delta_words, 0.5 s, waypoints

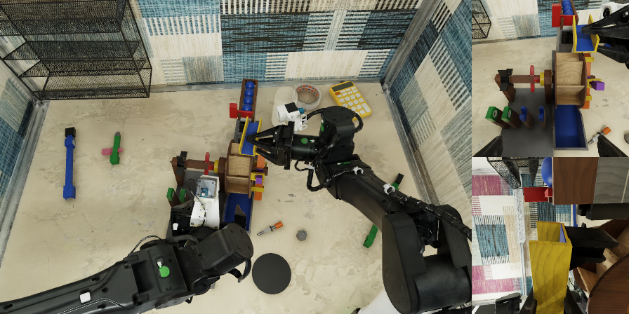R 32 613 382, -97 11 21, 10 99 -5, 21. L -52 623 230, 10 56 82, 99 0 -12, 94. Camera 827, -1 87 49, 100 1 0

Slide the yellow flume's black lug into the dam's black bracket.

R left 13 up 22 away 6 tipaway 8 ccw 6 tipleft 5 close 21 L open 1
